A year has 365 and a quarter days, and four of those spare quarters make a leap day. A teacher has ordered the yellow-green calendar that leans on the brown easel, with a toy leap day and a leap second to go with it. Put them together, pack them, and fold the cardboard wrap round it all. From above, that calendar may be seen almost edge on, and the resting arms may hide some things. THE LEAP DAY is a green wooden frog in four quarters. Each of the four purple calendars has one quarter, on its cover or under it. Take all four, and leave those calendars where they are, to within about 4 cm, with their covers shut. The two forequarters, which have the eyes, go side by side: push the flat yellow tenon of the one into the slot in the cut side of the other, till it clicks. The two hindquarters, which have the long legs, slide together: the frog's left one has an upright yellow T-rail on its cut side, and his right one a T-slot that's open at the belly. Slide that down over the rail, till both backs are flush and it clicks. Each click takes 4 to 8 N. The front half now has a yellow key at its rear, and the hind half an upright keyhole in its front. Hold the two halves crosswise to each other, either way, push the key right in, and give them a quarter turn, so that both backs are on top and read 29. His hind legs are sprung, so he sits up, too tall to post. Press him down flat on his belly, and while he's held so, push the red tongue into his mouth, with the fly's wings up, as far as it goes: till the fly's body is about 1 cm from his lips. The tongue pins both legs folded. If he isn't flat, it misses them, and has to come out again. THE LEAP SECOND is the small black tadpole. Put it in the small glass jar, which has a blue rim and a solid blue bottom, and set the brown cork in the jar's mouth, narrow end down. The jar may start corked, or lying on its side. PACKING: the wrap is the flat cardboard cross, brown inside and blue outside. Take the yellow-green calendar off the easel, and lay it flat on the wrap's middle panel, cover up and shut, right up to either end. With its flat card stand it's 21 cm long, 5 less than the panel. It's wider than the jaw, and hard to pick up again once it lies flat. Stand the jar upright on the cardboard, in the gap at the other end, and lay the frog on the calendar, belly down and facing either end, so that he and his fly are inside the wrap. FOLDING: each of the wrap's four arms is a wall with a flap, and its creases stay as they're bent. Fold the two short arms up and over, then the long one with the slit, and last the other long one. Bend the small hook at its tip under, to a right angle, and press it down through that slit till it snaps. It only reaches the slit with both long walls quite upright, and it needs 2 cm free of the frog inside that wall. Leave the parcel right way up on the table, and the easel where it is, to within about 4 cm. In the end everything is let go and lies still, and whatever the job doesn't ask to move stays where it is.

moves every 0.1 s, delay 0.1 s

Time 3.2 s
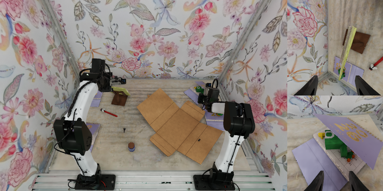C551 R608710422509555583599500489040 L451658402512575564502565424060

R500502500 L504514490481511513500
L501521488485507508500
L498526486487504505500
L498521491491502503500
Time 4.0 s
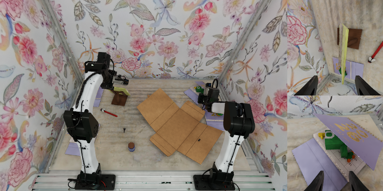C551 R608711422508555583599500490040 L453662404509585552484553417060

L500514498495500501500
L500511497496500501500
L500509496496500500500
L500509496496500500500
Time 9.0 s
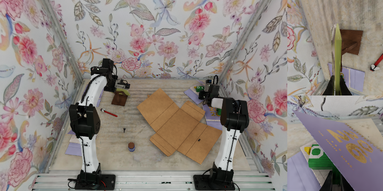C551 R613714434508556583599501490012 L453677409508588548484548414005

R501501499500501500489
L501500502
L501500502
L501500502
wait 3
R489493493501501500490
R478486486503501500490
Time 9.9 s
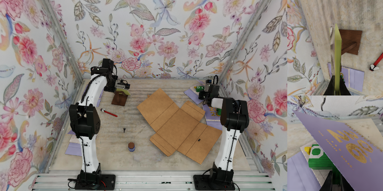C551 R613714434508555583599502490012 L453677409508588547484548414005

R475482479 L500485498
R472479475 L499471495
R478479482 L499467494
R480475482 L501455487
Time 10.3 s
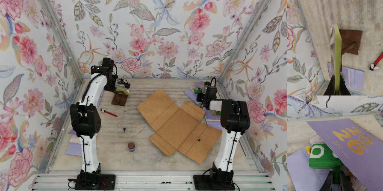C551 R608714428509556583599501488011 L454676409508588547484547413005

R481470480 L504449481502501499496
R483469483503501501490 L505457481
R486465487503500500490 L508460477501502498496
R491464490503500500490 L511462473500502498496
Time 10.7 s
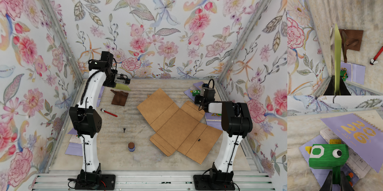C551 R603712422508557581599501489012 L455665408508587549483550415005

R493466486 L514456470501503498496
R494471488 L512458475503502497496
R494477492 L515460475504502497496
R495482496 L517462473504502496496
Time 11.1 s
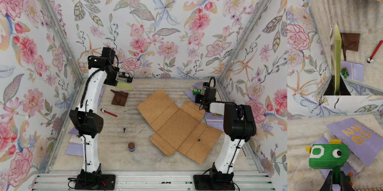C551 R601706419508557582599501489012 L460656402510586549480550416005

R496486497 L521453470507502496496
R496484497 L517452474508502496496
R496484498 L523457477508503496496
R496484498 L527463478508503496496
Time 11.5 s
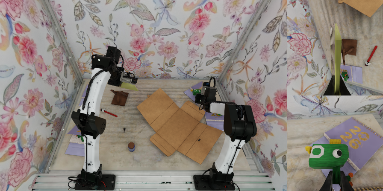C551 R601706418508557582599501489012 L468651398514586549477551417005

R496483498 L532472481506504496496
R496483498 L534471476506505496496
R496483499 L532466474508504495496
R496483499 L529463472508503495496
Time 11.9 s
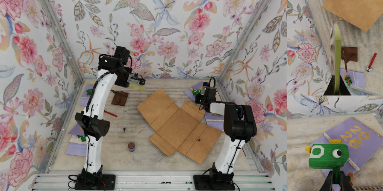C551 R601706418508557581599501489012 L480648393519585549471552420005

R496482499 L528460469509503495496
R496482499 L528457468510503495496
R496483499 L525456467510503494496
R496482499 L521455465510503494496
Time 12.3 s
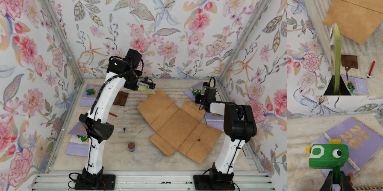C551 R601706418508558581599501489012 L494647386523584548466554423005

R496482499 L518454463510503493496
R496482499 L514455463510502493496
R496482499 L517463464509503493496
R496482499 L521470468509503493496
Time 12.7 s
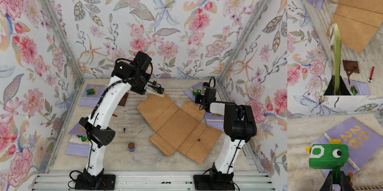C551 R601706418509558581599501489012 L504641376528582550462557427005

R496484499 L524475474510503493496
R498488500 L528480481511503492496
R500496500 L530482487511502491496
L531482490512502490496
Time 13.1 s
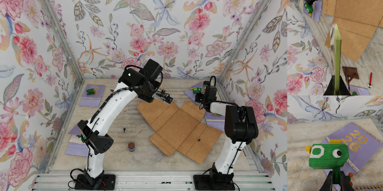C551 R600701418508555583599502489012 L514644367532582547456557431005

L532483492512502489496
L531484493512502489496
L531483494512502488496
L531484496512502488496
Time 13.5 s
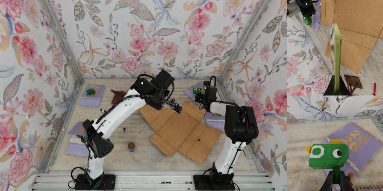C551 R600701418508555583599502489012 L525651363534582547452558434005

L531485497512502488496
L531487498511502488496
L522481502510500488496
L522485504509500489496
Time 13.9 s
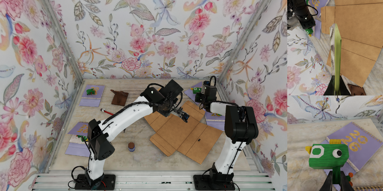C551 R600701418508555583599502489012 L537659359539579547449561440005

L525492505509500490496
L529502504508501491496
L526501504507501492496
L526505504506502492496
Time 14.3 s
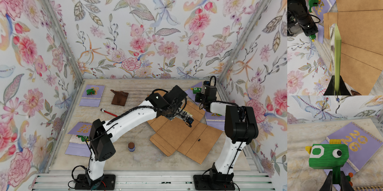C551 R600701418508555583599502489012 L544664358543576549449565443005

L525505507507501492496
L526505507507502492496
L524502507507502493496
L519499508507501493496
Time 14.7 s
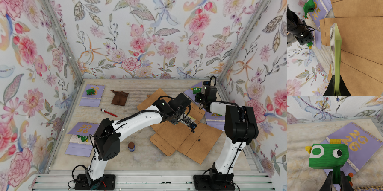C551 R600701418508555583599502489012 L550674357544576548447565445005

L514494510507500493496
L511491511507500492496
L510490511507500493496
L509489510506500493496
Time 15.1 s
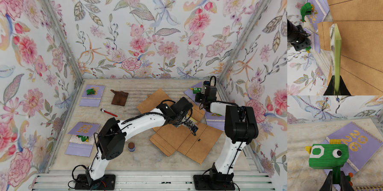C551 R600701418508555583599502489012 L554680357545575548447566447005

L508488510506499494496
L507487509506499494496
L507487509505500494496
L506488508505500494496
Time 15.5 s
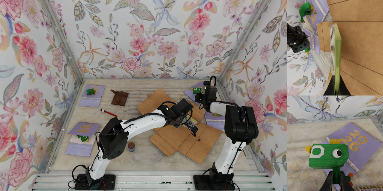C551 R600701418508555583599502489012 L555683358546574548447567447005

L506486508505500494496
L505484507505500494496
L505481507505500494496
L504480507505500494496
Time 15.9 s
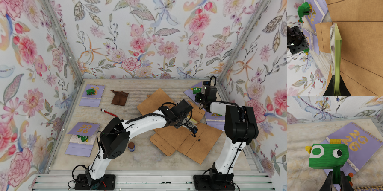C551 R600701418508555583599502489012 L556685359546574549447567448005

L504480506505499495496
L503480506504499495496
L503480506504499495496
L503479506504499495496
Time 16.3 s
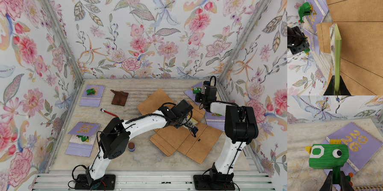C551 R600701418508555583599502489012 L556685359546574549447567448005

L503479506504499495496
L503478506504499495496
L503478506504499494496
L503478506505499494496
L503477506505499494496
L503477506505499494496
L503478506504499495496
L503478506504499495496
L503478506504499494496
L503477506505499494496
L503477506505499494496
L503477506505499494496
L503477506504499494496
L502477506504499494496
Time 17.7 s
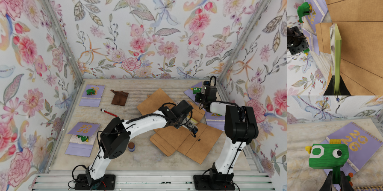C551 R600701418508555583599502489012 L556686359546574549447567448005

L502478505504499495496
L502478505504500495496
L502478505504500495496
L502478505504499495496
L502478505504499495496
L502479505504499495496
L502478505504499495496
L502478505504499495496
L502479505504499495496
L502478505504500495496
L502479505504500495496
L502479505504500495496
L502478504504500495496
L502479504504499495496
L502479504504499495496
L502479505504499495496
L502479505503499495496
L502479504503500495496
L502479504503500495496
L502479504503500495496
L502479504503500495496
L502479504503500495496
L503479503503500495496
L503480502503500495496
L502481502503500496496
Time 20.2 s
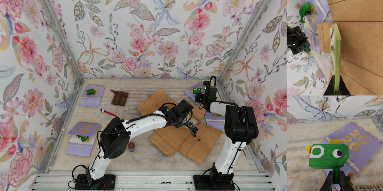C551 R600701418508555583599502489012 L557685359547573550448568449005

L501481502503500496496
L501482501503500496496
L501482501503500496496
L501482501502500496496
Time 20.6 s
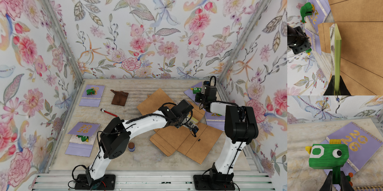C551 R600701418508555583599502489012 L557685360547573550448569449005

L500483501502500497496
L500483500502500497496
L500483500502500497496
L500483500502500497496
L500483501502500497496
L500483501502500497496
L500484500502500497496
L500485500502500497496
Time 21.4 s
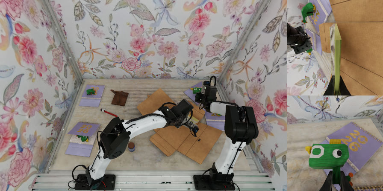C551 R600701418508555583599502489012 L557684360548572550449569450005

L500485500502500497496
L500486501502500498496
L500487501
L500488501
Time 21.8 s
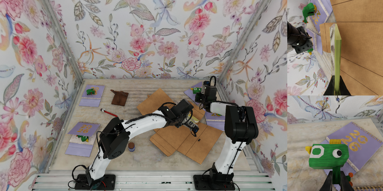C551 R600701418508555583599502489012 L557684360548572550449570450005

L500488501
L500488501
L500488501
L500488501
L500488500
L500489500
L500492501
L500496501
hold
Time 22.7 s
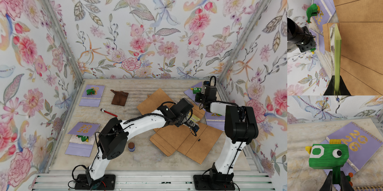C551 R600701418508555583599502489012 L557681360550570551450571451005

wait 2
L500507502500498499496
L500514503
L500521503499497499496
L500529502498496499496
L499526501498497500496
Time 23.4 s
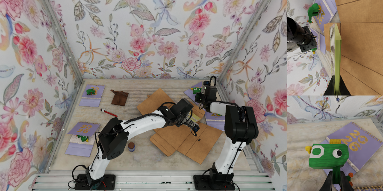C551 R600701418508555583599502489012 L558682360550569552451572451005

L500522501498497500496
L496520497499498499533
L491522492499498498533
L485534487498498500533
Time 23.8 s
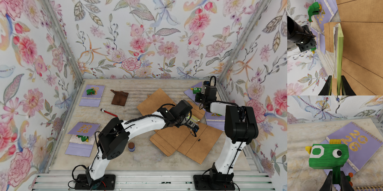C551 R600701418508555583599502489012 L558683361551567554454574451025

L484542485497498501511
L486548485497498502513
L487553485497499502508
L488557487496499503508
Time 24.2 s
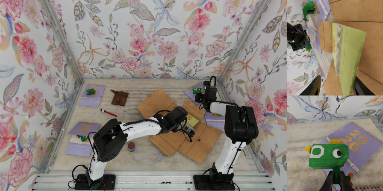C551 R600701418508555583599502489012 L554691357552566555455575452052

L489555489496498503505
L491551491496498503500
L488540488497498502500
L484534484497499502500
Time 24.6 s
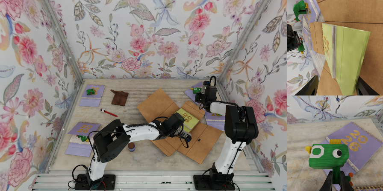C551 R600701418508555583599502489012 L552699355552565555456576452059

L483530485496499503500
L485523486496499504500
L488518488497499503500
L487522488497500504500
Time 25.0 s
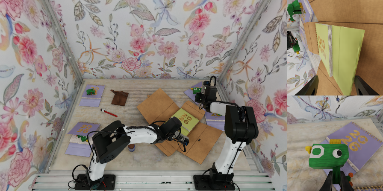C551 R600701418508555583599502489012 L549703352552565555456576452059

L485527486496500505500
L484531486495500507500
L482534486495500508500
L482534486495501509500
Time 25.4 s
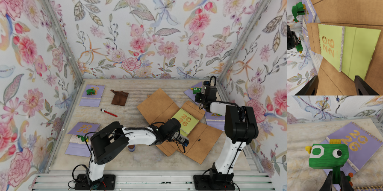C551 R600701418508555583599502489012 L549702350554563556457577453059

L483532487495500508500
L485530489495500508500
L486528490495500508500
L486528490495500508500
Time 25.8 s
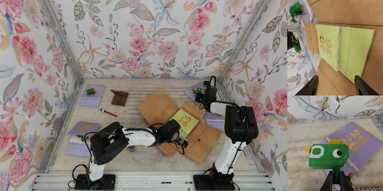C551 R600701418508555583599502489012 L548704349553564556457577453059

L485528490495500508500
L486528490495500508500
L486528490495500508500
L486529490494500508500
L485529490494500508500
L485529490494500508500
L485529490494500508500
L485529490494500508500
L485529490494500508500
L487526491495500507500
L490521494496500506500
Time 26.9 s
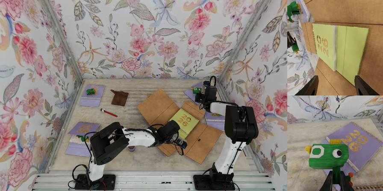C551 R600701418508555583599502489012 L546706348552566555455575452059

L494515496497500504500
L497512497498500503500
L497512497498500503500
L496512497498500503500
L496512497498500503500
L497512497498500503500
L497511497498500503500
L497511497498500503500
L497511497498500503500
L497511497498500503500
L497511497498500503500
L497510497498500502500
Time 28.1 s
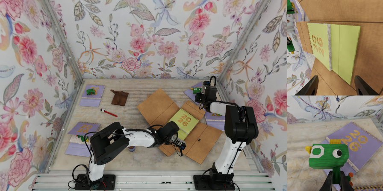C551 R600701418508555583599502489012 L545708348550568554453574451059

L498510498
L498509499
L499508499
L499508499
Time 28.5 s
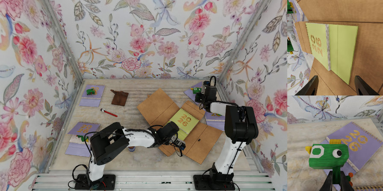C551 R600701418508555583599502489012 L544708347550568554453573451059

R499496491500495499490 L495493499
R498493483501490499490 L492478499498499501500
R495488476503486498490 L489464499498498500500
R496476483506487499490 L494458500500498497500
R491467485509485499490 L487455504499496494500
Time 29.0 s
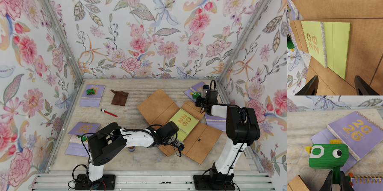C551 R600707411503560580600501495012 L541706346547571552450570449059

R486467484510483499490 L475462506497493494500
R483473476508481499490 L465468506495491495500
R482479473506481499490 L460470503495490494500
R481481472506480500490 L460472499494490493500
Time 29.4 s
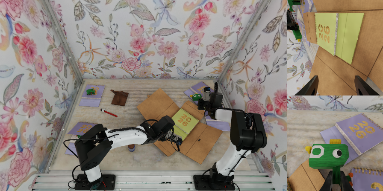C551 R597703404493558581600501508012 L535695348547569555459572445059

R481483471505480500490 L461473497494490492500
R480485470505479500490 L461473498494489491500
R480485470505479500490 L461473497494488491500
R479487469504479500490 L460475497494488491500
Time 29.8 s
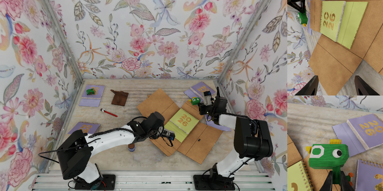C551 R594702396481556580598502522012 L524687348546568557469572438059

R479490467504479500490 L459477496494487490500
R479492466503479500490 L457480495494487490500
R479494465503479501490 L459482495494487490500
R478495464503478501490 L459483494494487490500
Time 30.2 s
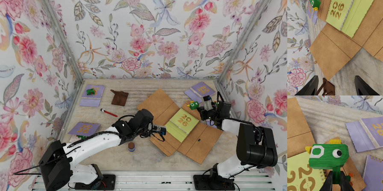C551 R589701386467555577592501540012 L509678347545566561487572431059

R477496462503478501490 L458484494493486490500
R478496464503479501490 L461487493493488491500
R478498463503478502490 L461489492493487490500
R478500461503477502490 L460492491493487490500
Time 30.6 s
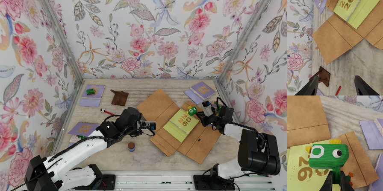C551 R585702376454554571584500554012 L496672346542564564505569428059

R479501463502479502490 L464494491493488491500
R478511468501482502490 L463494490494488490500
R479521475500485503490 L462496489493487489500
R482522481499489503490 L467499490494489490500
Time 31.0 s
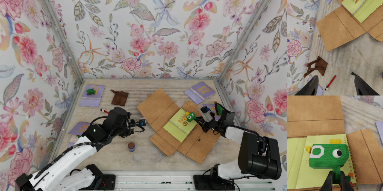C551 R581705368444554563575499567012 L483669345539563567523564427059

R487513488500492503490 L467499489494488489500
R491500495503494502490 L466502488493488488500
R492493498504495502490 L471503489494490490500
R492494497503495503490 L471504488494490489500
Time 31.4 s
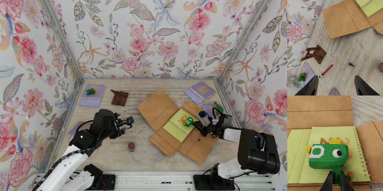C551 R579711364442555560572501569012 L470668343534562571541558429059

R492495496502495503490 L470506486493489488500
R492495496502495503490 L475506488494491490500
R492495496501496504490 L476508487495492490500
R492495496501496504490 L475510485496493489500
